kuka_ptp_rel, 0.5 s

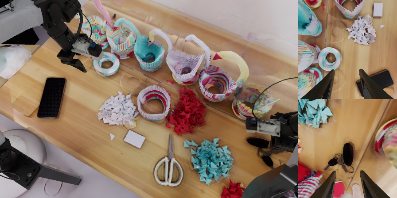R joints -12 141 130 -81 -1 -116, 459 -401 71, -3 3 -100, 97 25 -2, 55. L joints 1 116 97 -70 25 86, 392 247 124, 3 -42 -91, -100 -8 0, 58. Camera 112 -144 778, 36 20 -91, 48 -88 0

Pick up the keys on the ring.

R: PTP_REL {A1 2.00, A2 -2.25, A3 -9.97, A4 7.35, A5 -0.20, A6 1.12}
R: GRIP(53.9)
L: GRIP(58.4)
